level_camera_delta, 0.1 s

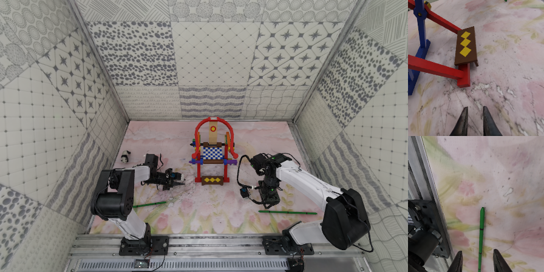R 277 786 266, 5 97 -25, 2 25 97, 36. L -105 827 383, 85 51 8, -6 25 -97, 18. Camera 881, 0 77 64, 100 0 0

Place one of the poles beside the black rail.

R507519501516501482499 L500500500500500500501
